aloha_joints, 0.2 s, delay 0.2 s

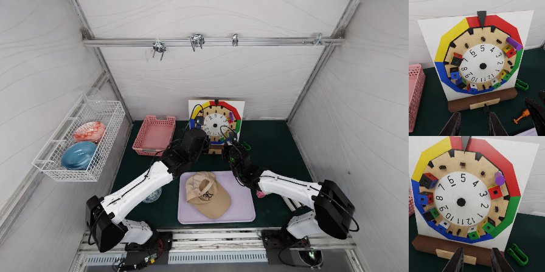R joints 51 85 51 19 42 3, 372 -65 248, 98 10 -19, 11 -99 8, 31. L joints -43 79 75 -21 -26 -10, 350 64 325, 89 -25 -39, -27 -96 1, 27. Camera -121 64 881, 64 -1 -77, -2 -100 0
[-0.758, 1.379, 1.316, -0.360, -0.461, -0.169, 0.30, 0.893, 1.479, 0.898, 0.337, 0.734, 0.049, 0.34]

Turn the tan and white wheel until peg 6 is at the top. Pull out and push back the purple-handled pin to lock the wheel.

[-0.777, 1.432, 1.115, 0.029, -0.573, -0.183, 0.22, 0.747, 1.701, 1.479, -0.409, 0.676, 0.092, 0.33]
